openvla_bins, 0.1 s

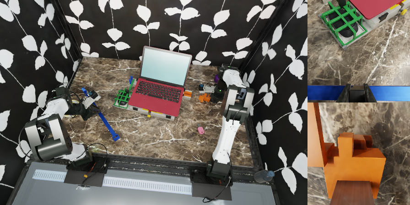R 371 -14 1052, -1 57 82, 36 -76 53, 18. L -302 41 926, 59 7 81, 60 63 -49, 16. Camera 909, 2 -54 -84

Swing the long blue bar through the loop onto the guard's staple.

121 126 129 128 126 124 0 136 121 125 126 129 125 0
